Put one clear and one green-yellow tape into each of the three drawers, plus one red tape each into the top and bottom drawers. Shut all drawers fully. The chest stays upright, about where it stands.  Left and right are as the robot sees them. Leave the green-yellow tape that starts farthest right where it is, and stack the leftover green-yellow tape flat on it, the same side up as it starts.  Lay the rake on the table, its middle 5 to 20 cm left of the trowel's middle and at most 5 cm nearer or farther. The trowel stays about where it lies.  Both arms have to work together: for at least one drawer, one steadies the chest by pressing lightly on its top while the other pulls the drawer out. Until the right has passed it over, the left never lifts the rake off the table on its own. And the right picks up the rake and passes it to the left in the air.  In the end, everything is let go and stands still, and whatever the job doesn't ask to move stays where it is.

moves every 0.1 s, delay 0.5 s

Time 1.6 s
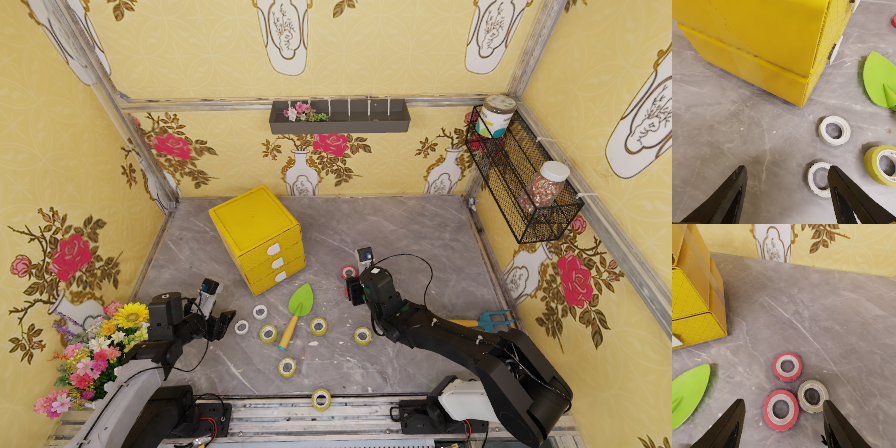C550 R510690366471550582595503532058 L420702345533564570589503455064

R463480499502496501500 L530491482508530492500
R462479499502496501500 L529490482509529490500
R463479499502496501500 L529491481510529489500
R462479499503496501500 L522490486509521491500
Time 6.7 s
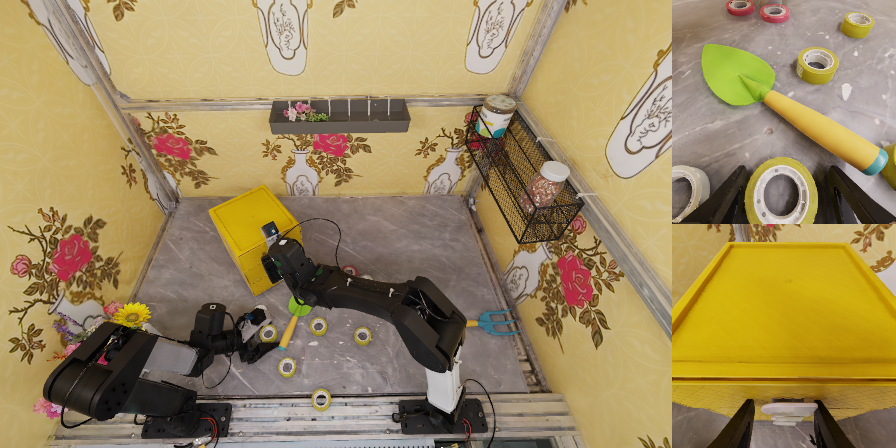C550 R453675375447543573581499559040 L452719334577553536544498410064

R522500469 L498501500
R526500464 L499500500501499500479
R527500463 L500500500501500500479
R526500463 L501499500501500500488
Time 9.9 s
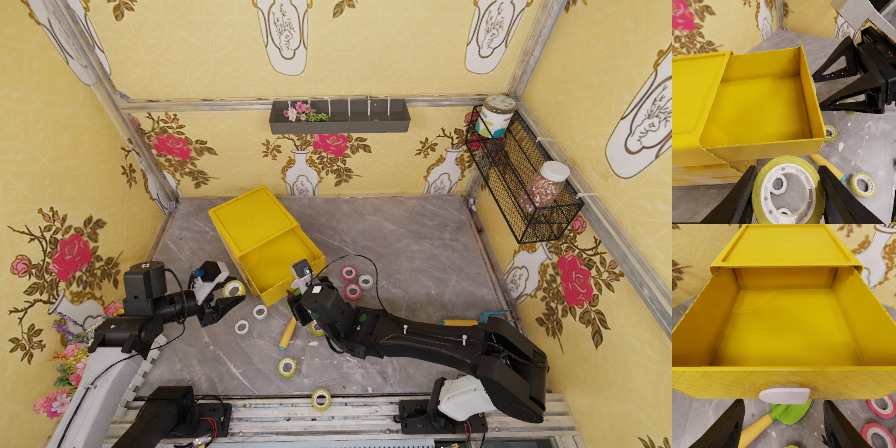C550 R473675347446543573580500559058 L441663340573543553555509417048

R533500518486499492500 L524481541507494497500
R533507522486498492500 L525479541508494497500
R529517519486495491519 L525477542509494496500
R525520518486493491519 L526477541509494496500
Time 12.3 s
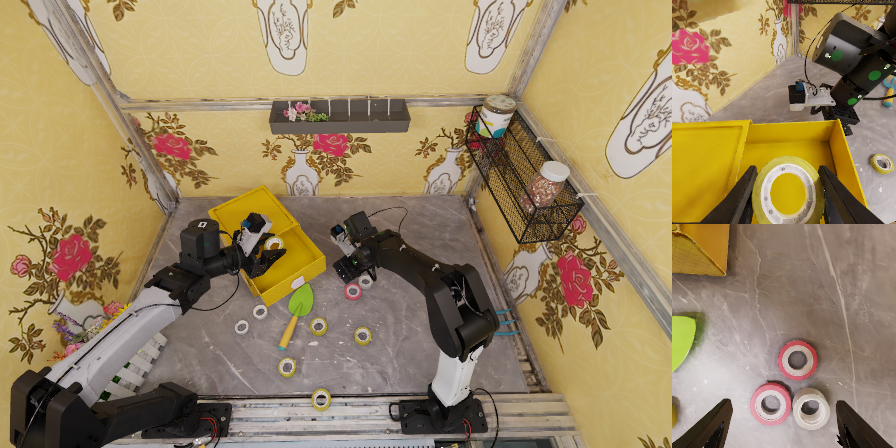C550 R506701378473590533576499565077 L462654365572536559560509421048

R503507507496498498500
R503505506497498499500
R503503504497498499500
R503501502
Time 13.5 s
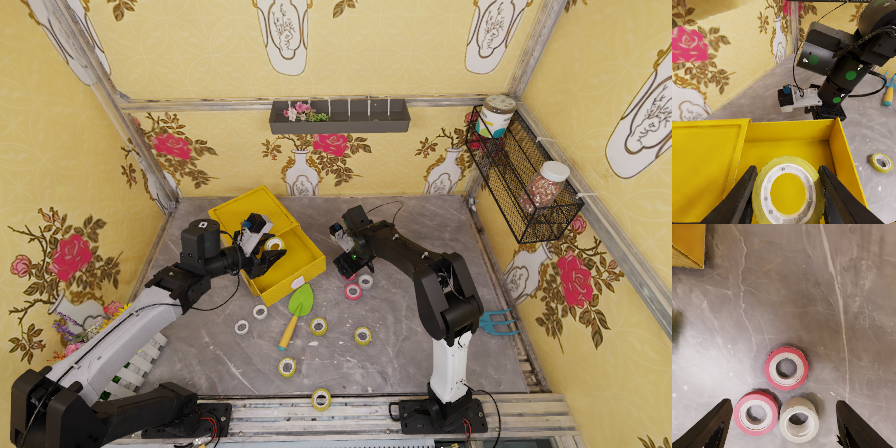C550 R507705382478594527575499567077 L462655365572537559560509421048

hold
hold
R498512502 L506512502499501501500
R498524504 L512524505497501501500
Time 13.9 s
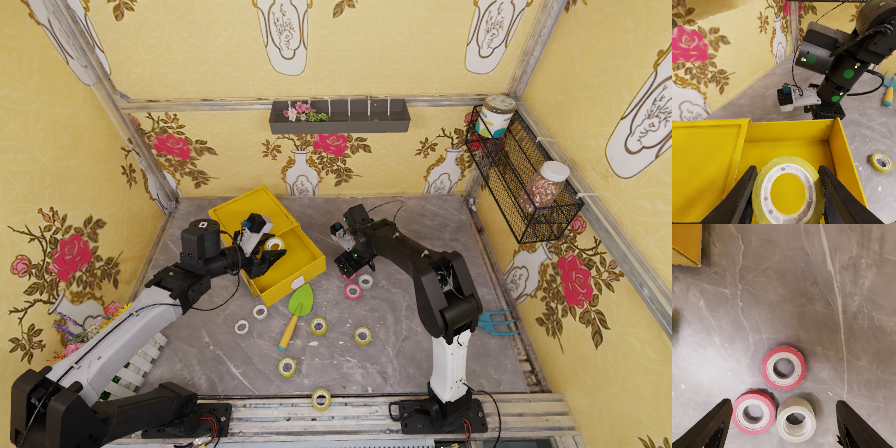C550 R507705383477594526574499567077 L462655365572537559560509421048

R496533506 L517533509495501503500
R496539504 L519538512494501503500
R497535503 L518537514494500504500
R496529504 L518533515494500503500
R496518504 L517526514495500503500
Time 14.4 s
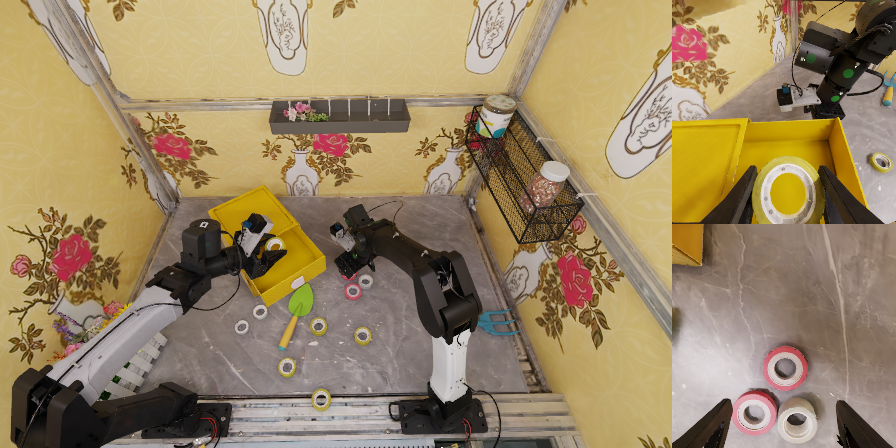C550 R507706383477594525574500567077 L463656365572537558560508420048

R497510503 L516518514497500502500
R498506500 L513509513500500500500
R499505498 L511506511500500500500
R500505497 L507502508
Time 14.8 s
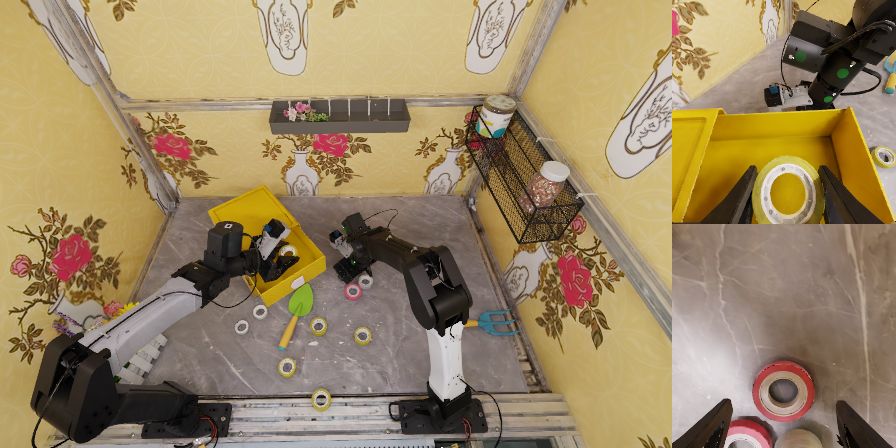C550 R506717384478595524574500567077 L469669368571546552557504418048

R500505496 L505498506
R500503498500501500489 L503495504
R500501499500501500489 L502495503
R500501499500501500475 L502495503502500498514
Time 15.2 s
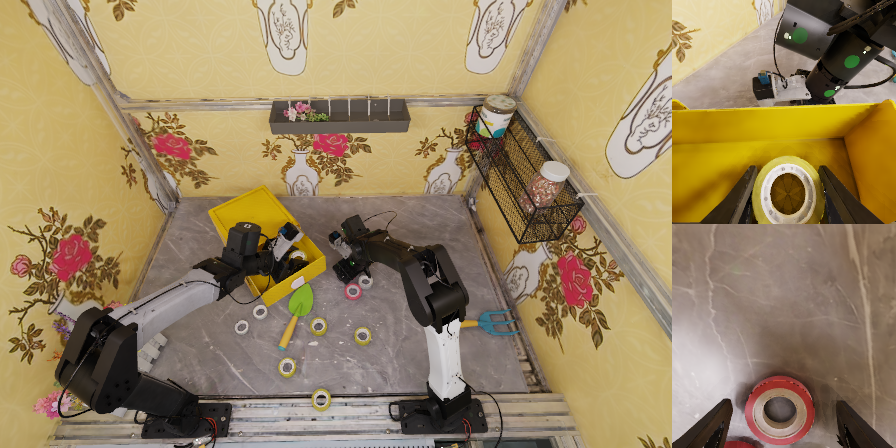C550 R506719386477594526574500567077 L474678371570553548557500418048

R501501498499501499481 L502495503502500499510
R501501498499501499490 L502496503502500499505
R501501498 L501499502
R502494497 L496494498502500499500
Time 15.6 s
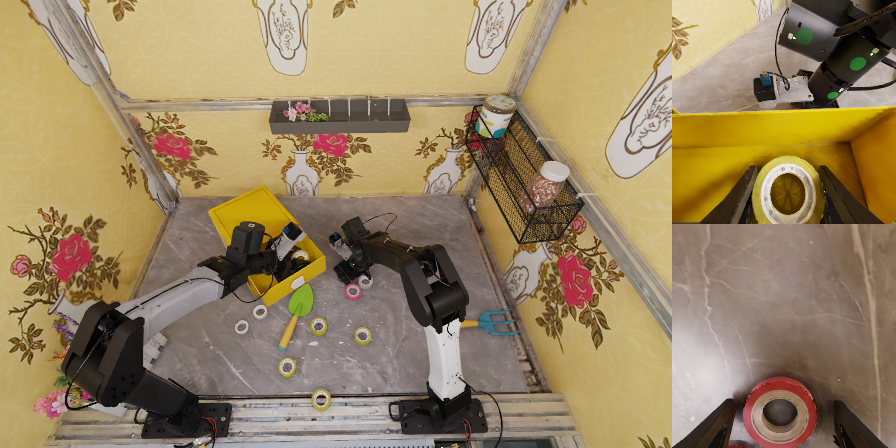C550 R506720385477594526574500567072 L475679372570554548557500418048

R503487496 L492489494502499498500
R505474494499500499507 L483475488505498497500
R506460493 L475462481508498495500
R500438494501499502500 L466451475511497494500
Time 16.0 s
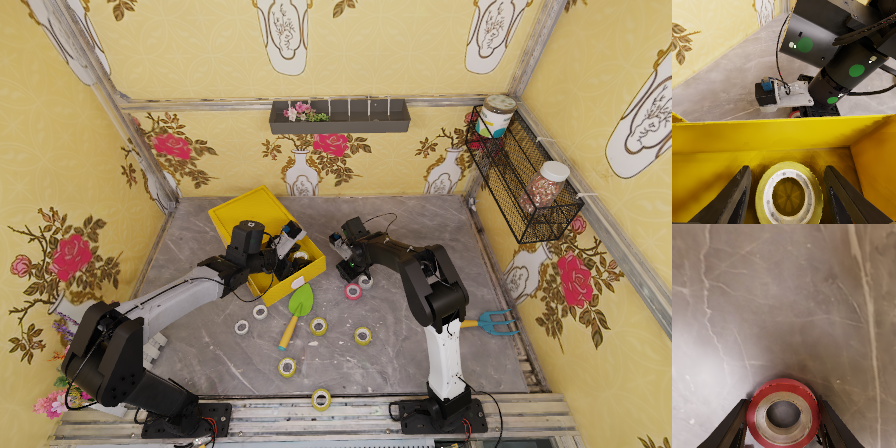C550 R506720386476593527575500567051 L475678373570552549557501418058

R492418499505497505500 L462449473511497493500
R491430503506497505500 L473471478505499496500
R489439499504496505500 L479492479
R488450494501496504500 L482508481493502501500
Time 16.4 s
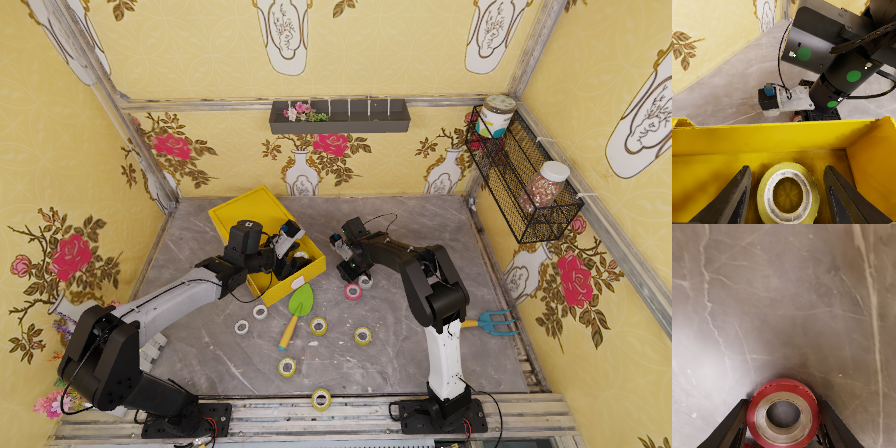C550 R507720384478595524575501566051 L474673372571548551557503418058

R485449492500495504500 L478512479491502502500
R486455495502496505500 L482508480493502501500
R486452495503496505500 L482507477494502501500
R486450493502496505500 L481510476494503501500
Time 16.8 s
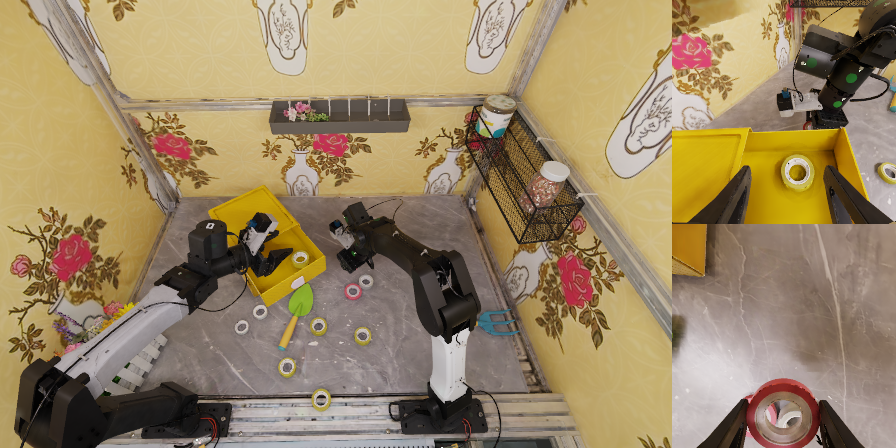C550 R506702384476593527575500567051 L464654367572533561562511422058

R483441495503495506500 L476513475494502501500
R485449496503496506500 L482513479495503501500
R486455493502496505500 L484514477494503501508
R486459490500496504500 L484515476494504501508
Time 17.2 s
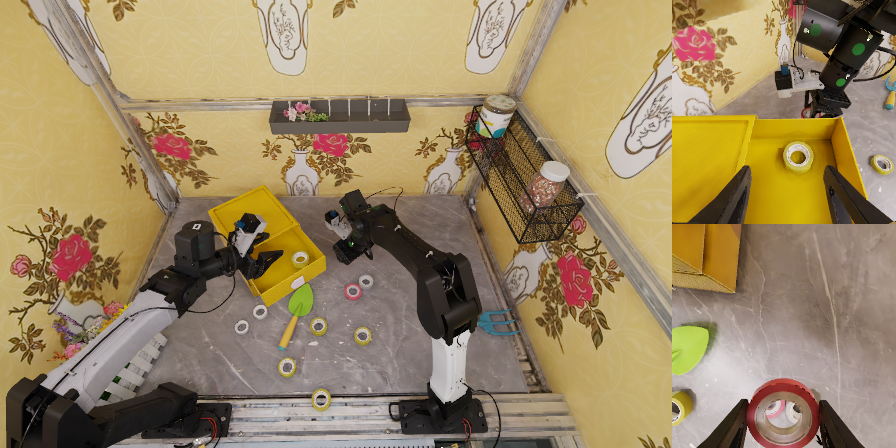C550 R503692383473593525573502569051 L459653364571535561563507422058

R482452491501495505500 L479516474494503501505
R484462493501496504500 L484514477495503501500
R481471488500496503500 L484516476494504501500
R476477484499496502500 L482519474494504501500
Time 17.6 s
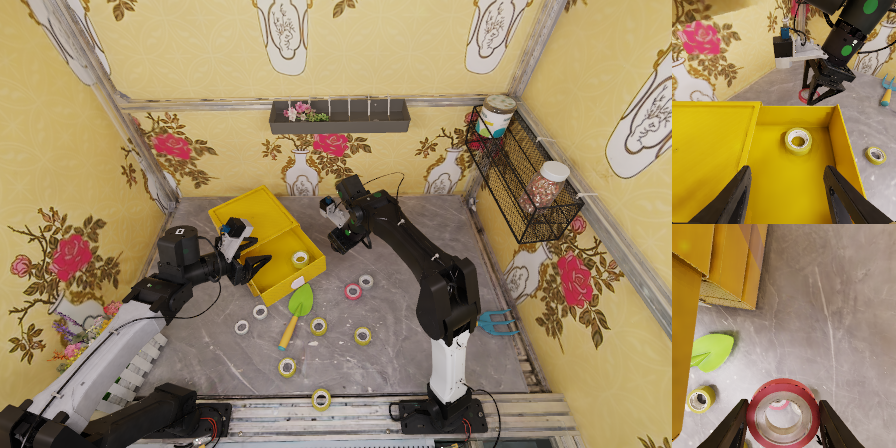C550 R499678383469591528571503571051 L453653360571536561564505423059

R473477485500496503500 L480521474493503501500
R468478484502496503500 L482528472494503501500
R467483482503497503500 L484535472494503500500
R463488482504497502500 L487546476494502501500
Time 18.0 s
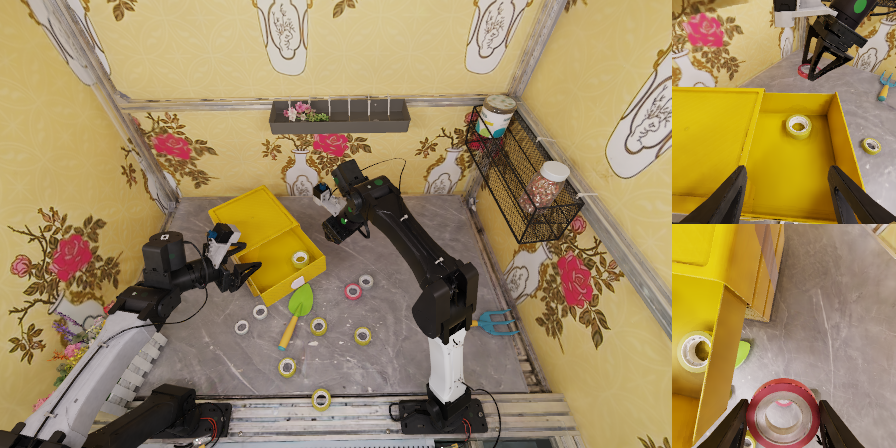C550 R495665382464589530568503573051 L447654356570537561565503424065

R461491483505498502500 L491549480495502501500
R460490486506499502500 L497548486497502501500
R460489488508499503500 L499545491499501501500
R459487490509499504500 L500541495501500501500
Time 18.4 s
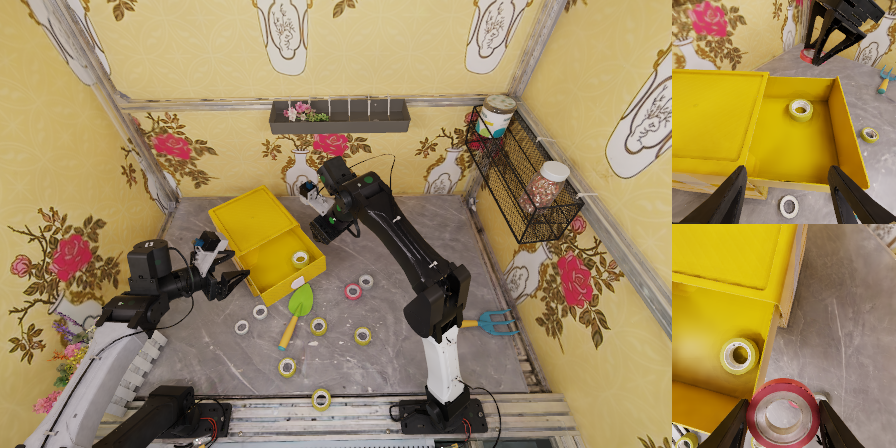C550 R486660377461588528565505576051 L439657352569539561566502425065

R459487490509499504500 L500540498503499502500
R470487498508501504500 L499540500503497502500
R482488504507502504500 L500540502503497502500
R494489509505503503500 L500538503503496502500
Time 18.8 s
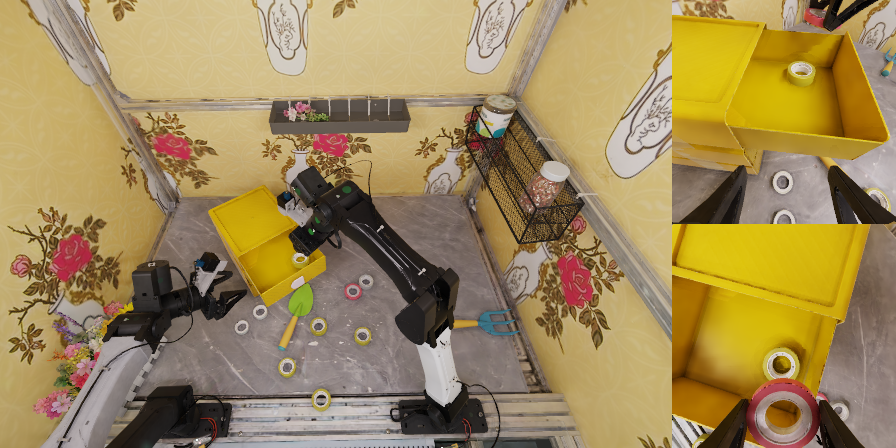C550 R474660369460588527561504579051 L436673347567544559567497426065

R497488510505502503500 L499533504503496501500
R497488509505501504500 L499527504503496501500
R497489508504501503500 L498516503503497501500
R497490507504501503500 L499511502504498501500
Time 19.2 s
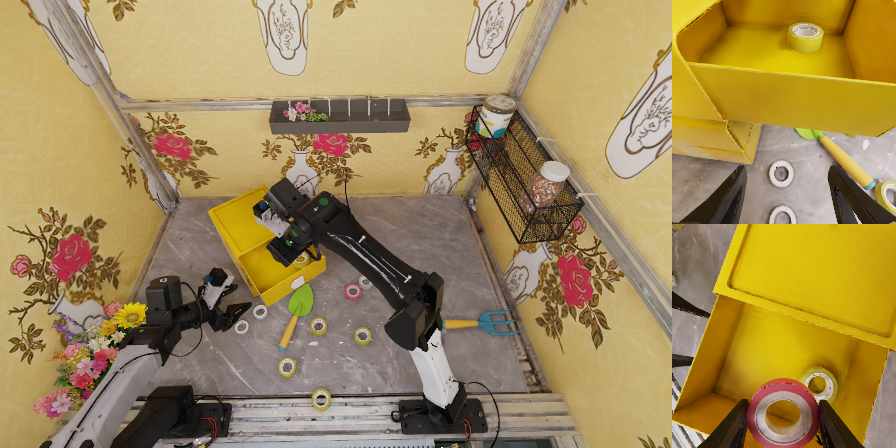C550 R463659362459587528558501581051 L436686346566545560568498427065

R498491505503501503500 L499511501503498500500
R499496503 L500517498
R500498502 L500517497
R501499501 L500514497500499500500
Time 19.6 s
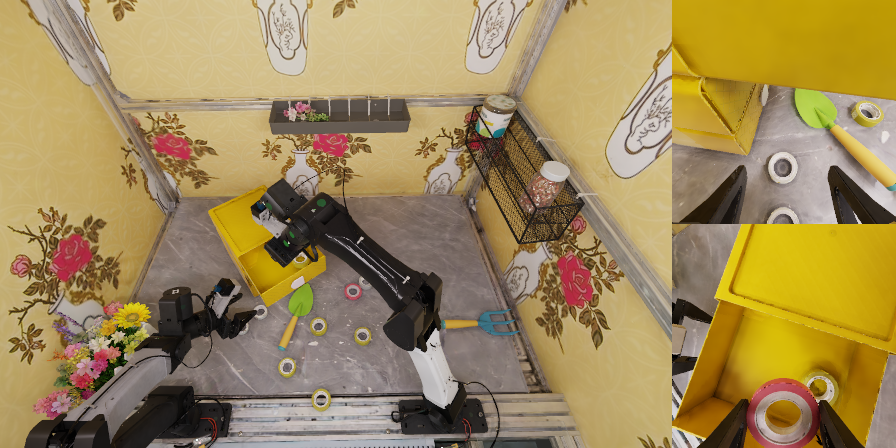C550 R462659363459586530559500581051 L436698346563547561570498429065

R502500500 L500512497
L500513496500499501500
L500514496
R501500498 L499511495
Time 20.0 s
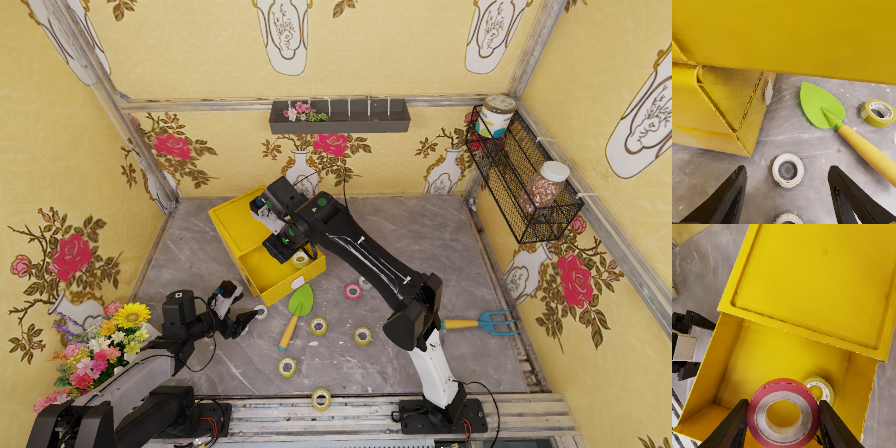C550 R461657364457584533559499580051 L436701348562545564571500430065

R501499498 L499509495
R501498498 L499506495
R501498498 L499507494
R501496498 L499508493
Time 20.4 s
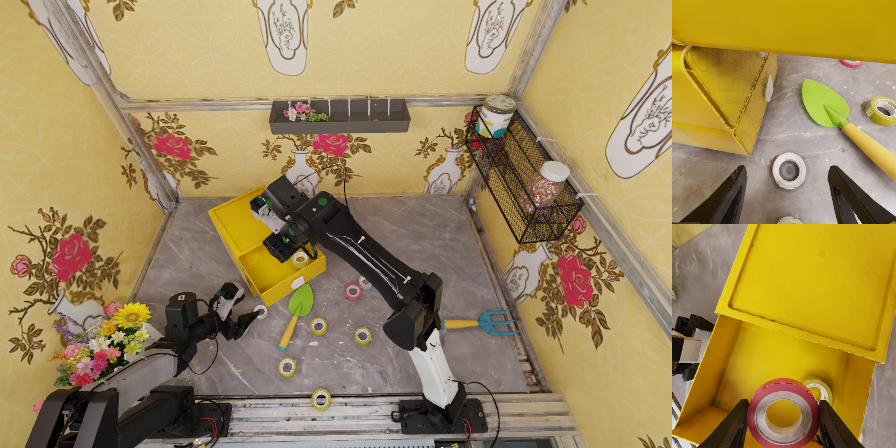C550 R461657365456584533560499580051 L437703348562545565572501430065

R501496498 L499509493
R501496499 L499507494
R500496499 L500504496
R500498499 L500501498
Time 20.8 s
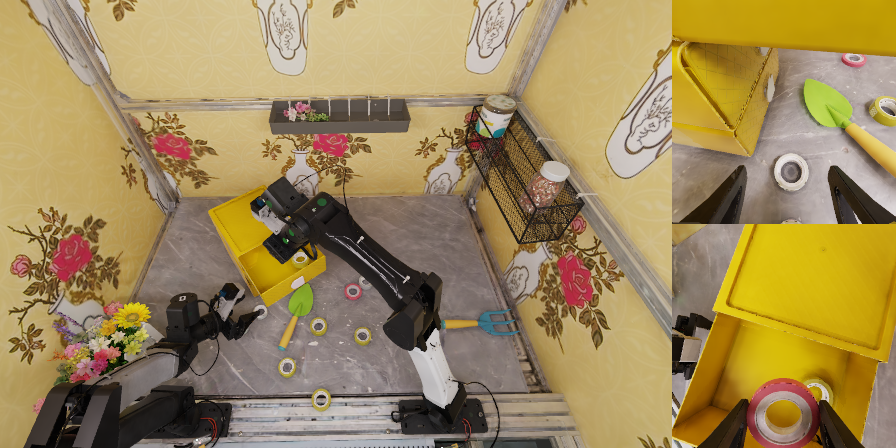C550 R461658365457584533560499580051 L436704349561544565572502431065

hold
hold
hold
hold
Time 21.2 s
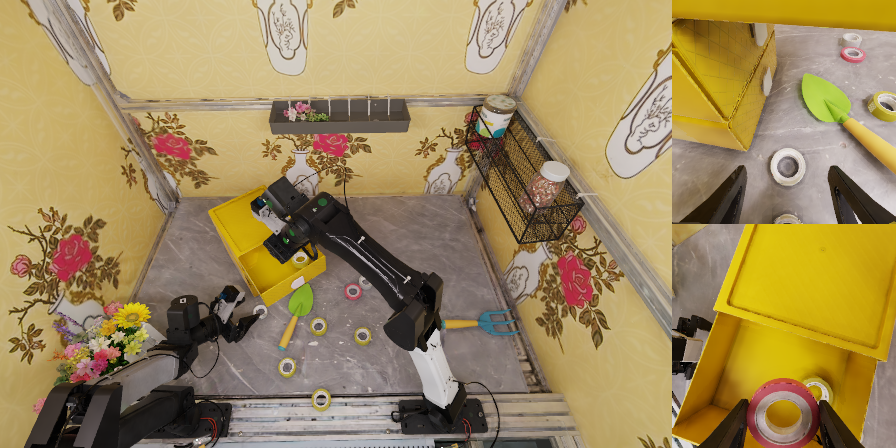C550 R462657365457584533560499580051 L436705347561546565572501431065

hold
hold
R498511502499500498500 L502506501
R497522504498500497500 L504510504
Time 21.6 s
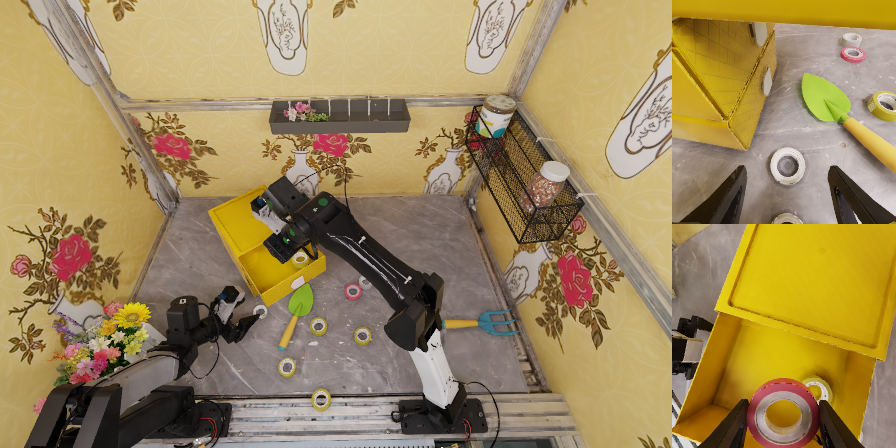C550 R462657365457584533560499580051 L436705347561545565572502431065

R495533506496500495500 L505513506
R493539507495500494500 L505510509
R491540508495500493500 L504504511504499499500
R490548509493500491500 L504502513506499499500
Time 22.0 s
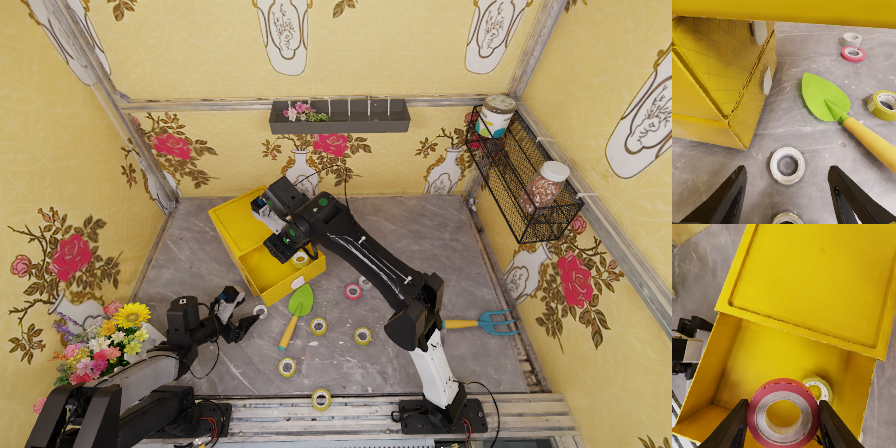C550 R462657365457584533560499580051 L436705347561546565572501431065

R491549508492500491500 L504502513506499499500
R492542507493499492500 L505502512505499499500
R495532504494499493500 L505501512506499499500
R497525503495500494500 L505501512506499499500
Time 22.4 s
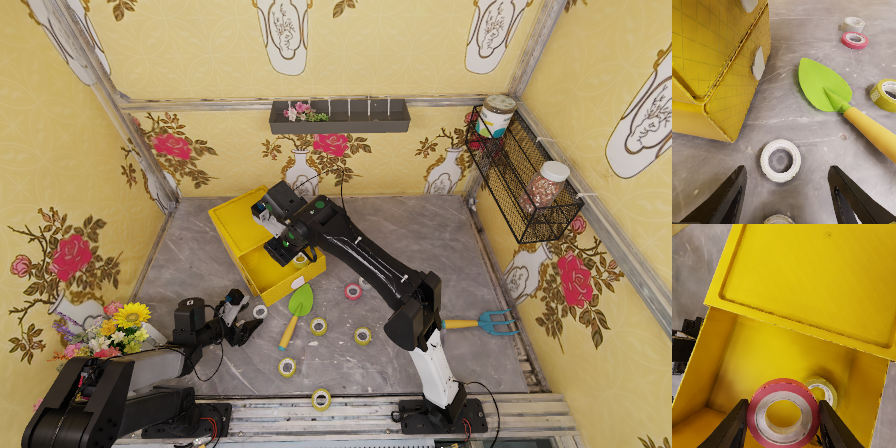C550 R461662365459586531560500580051 L438712347561550562572498430065

R499521502496500495500 L504503512505499500500
R501520500496500495500 L504503512505499500500
R501519499496500495500 L505502512506499499500
R501519499496500495500 L505502513506499499500
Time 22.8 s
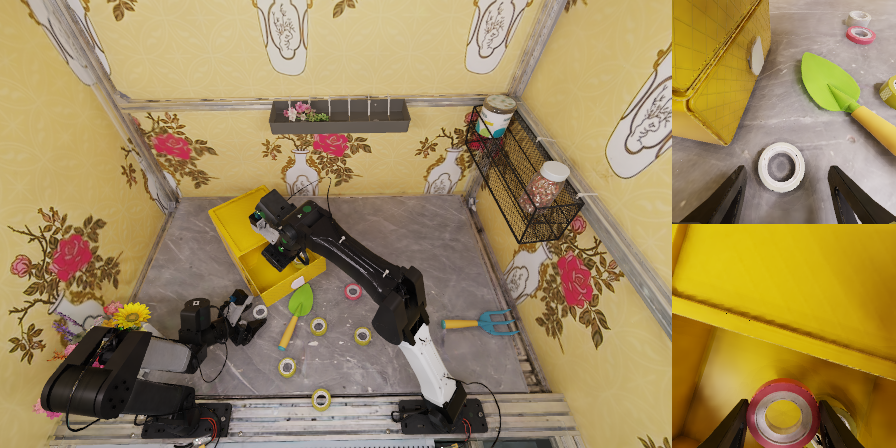C550 R459673367465590527560500580051 L439715348561549562572497431065

R500519500496499495514 L503500512505499499500
R500518500497499496510 L501499509503499499500
R500517500497499496500 L500500506
R502511499498500497500 L500500505
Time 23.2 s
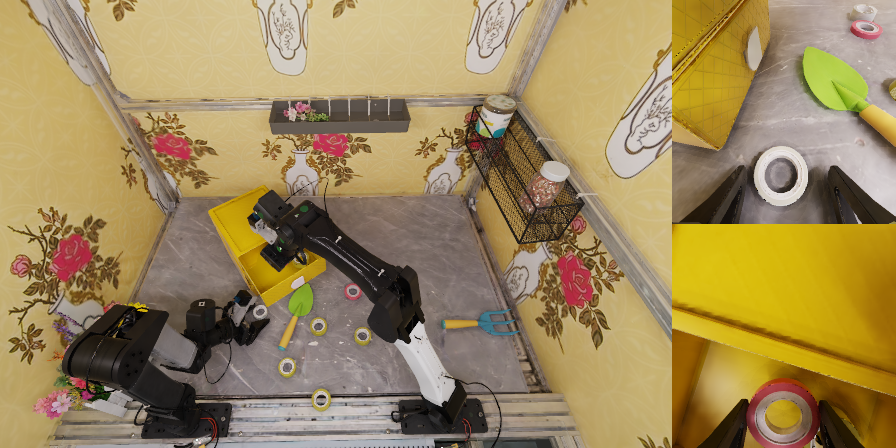C550 R458674368465590526560500580051 L441719350561550562572498431065

R503500498500500499500 L500500505
R504490497502500502500 L500500504
R506475496504500505500 L500501504500499501490
R507460494507500508500 L500501503500499501490
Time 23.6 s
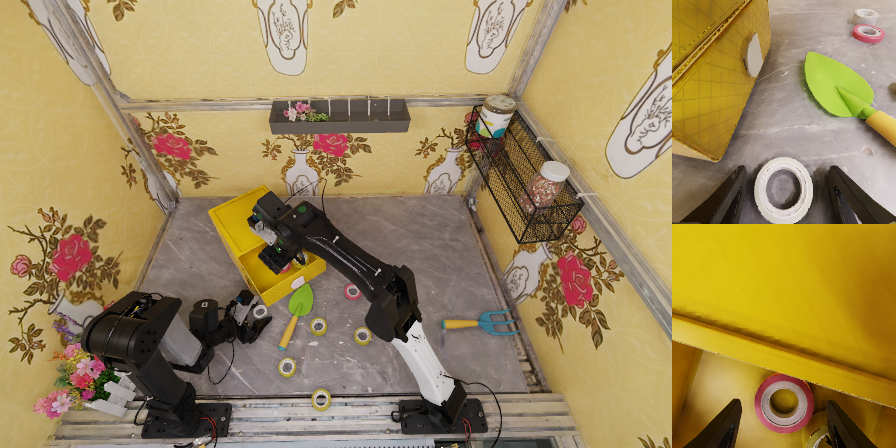C550 R458677368467591524560500580062 L442719351561547564572500431065

R507439495511500512500 L500501501500500501475
R507429495514500515500 L500502500499500500481
R506434496513500514500 L500502499499500500490
R509449487509500509500 L500503498
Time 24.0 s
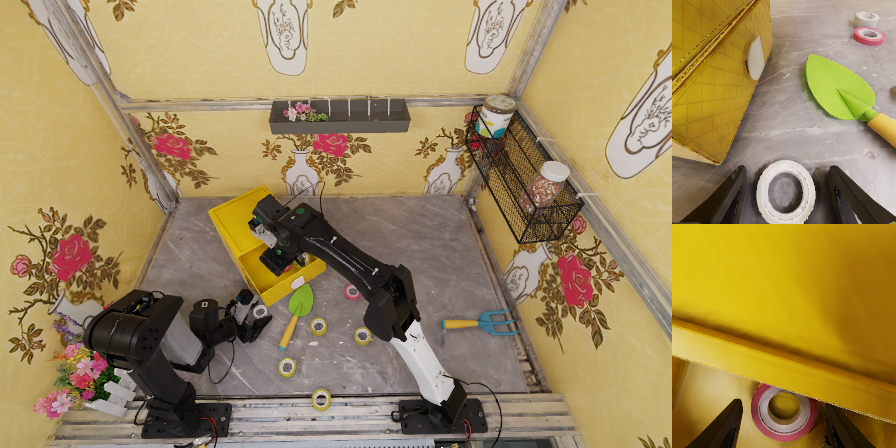C550 R458680368470593522560500580062 L442719352561546564572500431063

R511463479506501504500 L500503498
R515476470503502500500 L497497495
R517481462502502499500 L494491493499500500507
R518484458 L490479488
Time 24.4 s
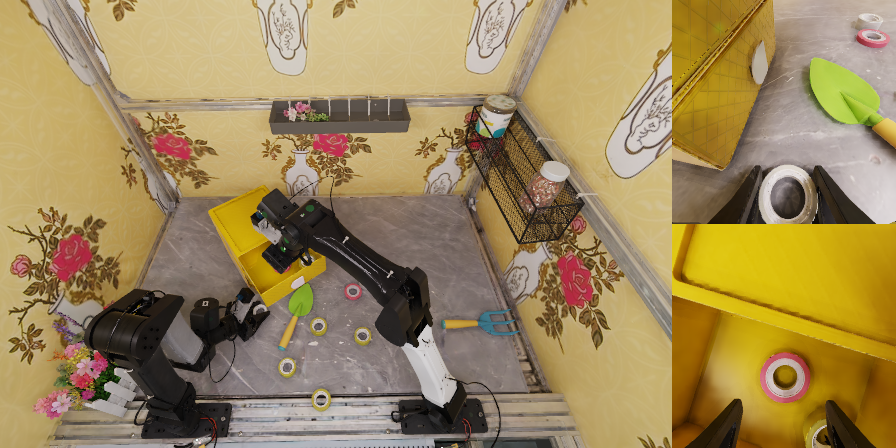C550 R461671366465590526560500580062 L442719353561545565573501431040

R520486459502503500500 L487469484
R517489465503503501511 L487463481498503502500
R512492472503503502511 L488468476494505504500
R510496476502503502506 L489476474489506506500
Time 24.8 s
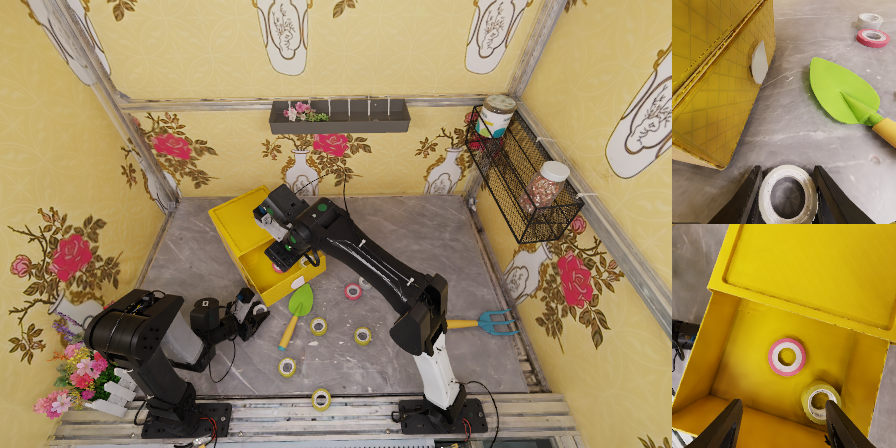C550 R464660362461586532561498580062 L442719353561545565573501431040

R508499479502503503500 L491477474486506507500
R507500479502503504500 L493478474485506508500
R506500479503503504500 L495475475486506507500
R504499480503502505500 L497471478487505508500
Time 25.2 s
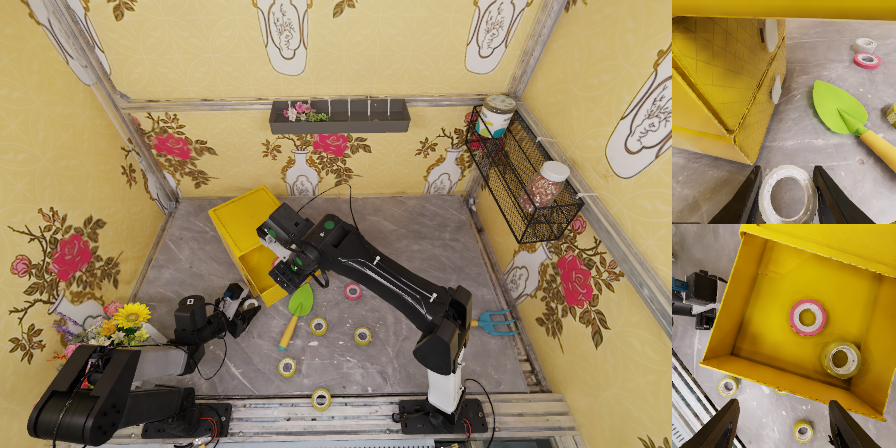C550 R470660347465589530560496580069 L437705352558542570575505434040

R503500480503502505500 L499467481487505509500
R504502481502502505500 L500464484489504510500
R504503481502503505500 L500463487489504512500
R504504481502503505500 L500465487488503513500
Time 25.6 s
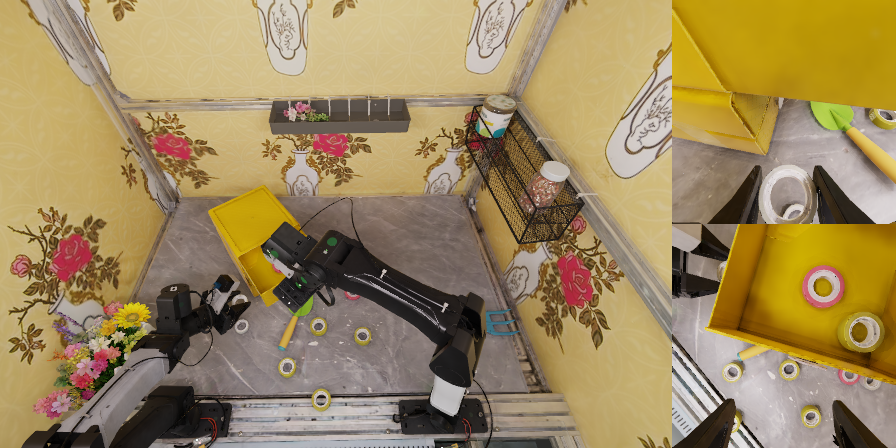C550 R474665339469591529561496579072 L433693348556550566573507432040

R503503481502502505500 L499466488489503513500
R503504481502502505500 L501466491489502514500
R503505481502503505500 L504466492489502515500
R504505481502503505500 L506466495489502514500
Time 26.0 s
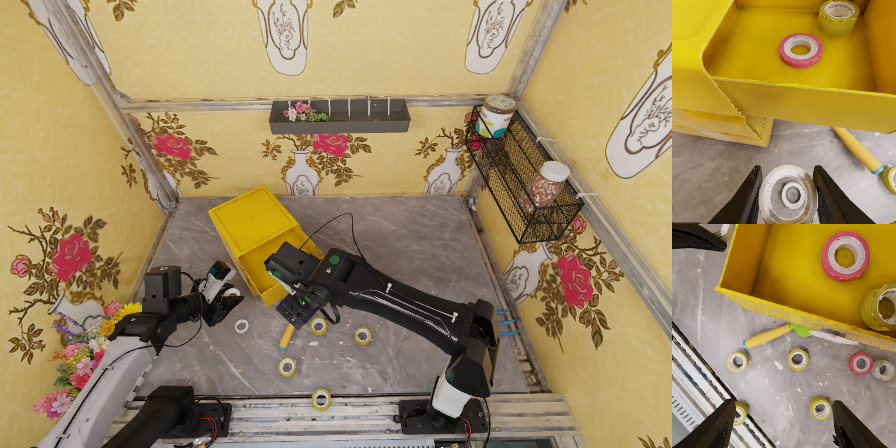C550 R476669332470591528561496579072 L433680346554561559571506429040

R504507479502503505500 L510471501489501514500
R505509478501503505500 L515477505488501514500
R503505483501503505500 L513486503490500511500
R504507482501503505500 L514494506491499510500
